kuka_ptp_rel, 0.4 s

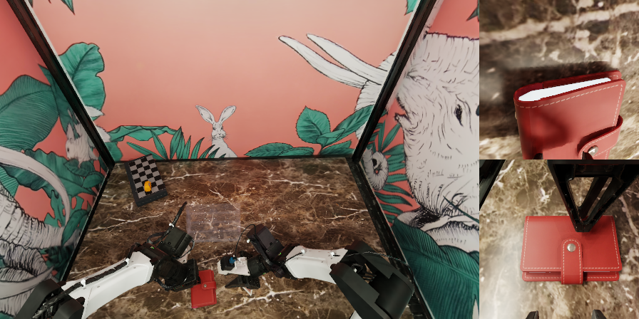R joints 43 96 42 2 -43 -41, 183 24 65, -14 80 -58, 99 16 -2, 35. L joints -31 80 39 -36 17 -43, 185 132 40, 2 -36 -93, 17 -92 36, 24. Camera -91 -18 893, 69 0 -73, -2 -100 -2

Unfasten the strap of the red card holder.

R: PTP_REL {A1 0.16, A2 0.18, A3 0.24, A4 -0.16, A5 0.08, A6 0.39}
R: GRIP(34.3)
L: PTP_REL {A1 7.93, A2 -5.90, A3 -8.56, A4 6.76, A5 11.38, A6 5.01}
L: GRIP(0.0)
